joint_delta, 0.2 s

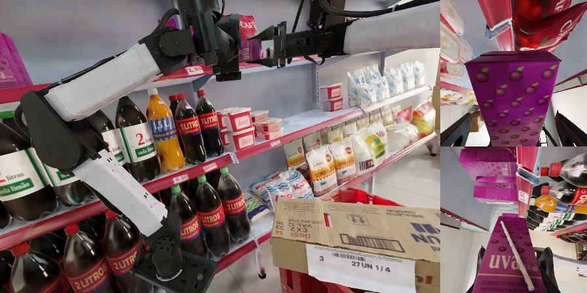R joints 37 116 127 1 -64 100, 317 125 905, -21 97 10, 0 10 -100, 45. L joints -52 66 82 -15 -60 -82, 291 165 906, 99 14 2, -1 -10 99, 91. Camera -210 -28 813, 83 48 -28, 45 -88 -19

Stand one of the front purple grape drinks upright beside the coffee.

R500500500500500500474 L520512504510516498501
